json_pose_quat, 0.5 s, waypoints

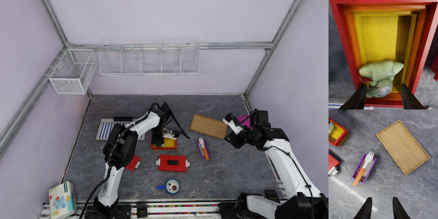R 287 -267 187, 47 32 -82, 56 -83 1, 29. L 351 80 43, 2 -1 -100, -100 1 -2, 52. Camera -118 63 894, 64 -2 -77, -2 -100 1
{"right": {"position": [0.287, -0.267, 0.187], "rotation": [0.084, -0.912, -0.283, -0.286], "gripper": 0.029}, "left": {"position": [0.351, 0.080, 0.043], "rotation": [0.003, -0.702, 0.712, -0.011], "gripper": 0.052}}

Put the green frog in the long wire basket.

{"right": {"position": [0.288, -0.266, 0.187], "rotation": [0.086, -0.911, -0.285, -0.287], "gripper": 0.030}, "left": {"position": [0.351, 0.082, 0.025], "rotation": [0.001, -0.704, 0.710, 0.001], "gripper": 0.051}}
